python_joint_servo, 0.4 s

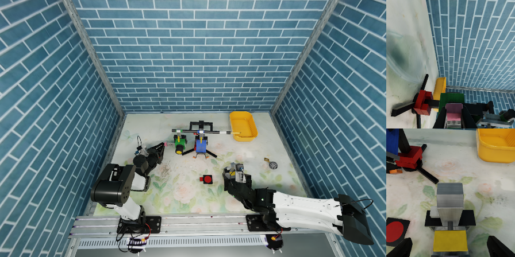R joints 67 51 19 -18 47 41, 198 -157 94, 84 11 -53, 13 -99 0, 87. L joints -4 93 14 76 21 -92, 364 218 133, 90 -43 -5, 7 3 100, 17. Camera -127 61 877, 64 -2 -77, -2 -100 1
right.servo_j([1.172, 0.889, 0.338, -0.321, 0.826, 0.724])
right.gripper.move(0.087)
left.servo_j([-0.068, 1.629, 0.240, 1.330, 0.373, -1.607])
left.gripper.move(0.017)

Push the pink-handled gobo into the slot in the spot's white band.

right.gripper.move(0.088)
left.servo_j([-0.121, 1.627, 0.245, 1.317, 0.321, -1.607])
left.gripper.move(0.000)
